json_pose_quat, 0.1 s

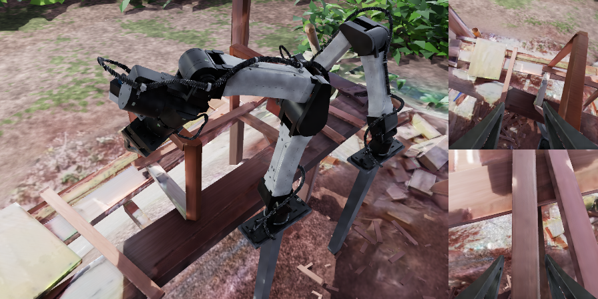R 449 -220 -26, 55 1 -84, 1 -100 -1, 63. L 171 509 340, 63 29 -72, 43 -90 0, 60. Camera -363 667 814, 59 -42 -69, -58 -82 0
{"right": {"position": [0.449, -0.220, -0.026], "rotation": [0.006, -0.958, -0.002, -0.285], "gripper": 0.063}, "left": {"position": [0.171, 0.509, 0.340], "rotation": [0.080, -0.904, -0.203, -0.369], "gripper": 0.060}}

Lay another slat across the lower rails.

{"right": {"position": [0.452, -0.221, -0.026], "rotation": [0.006, -0.956, -0.002, -0.292], "gripper": 0.062}}
